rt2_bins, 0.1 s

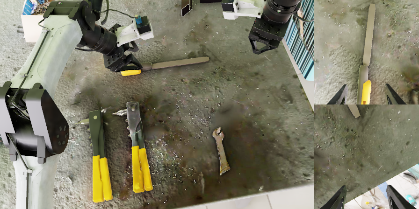R 444 -240 121, 9 14 -99, 82 -57 0, 63. L 508 68 71, 6 -54 -84, -100 -3 -5, 58. Camera 3 -3 718, 48 5 -88, -15 -98 -14

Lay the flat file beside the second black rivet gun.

0 128 128 128 128 128 128 84 129 128 126 128 128 127 101
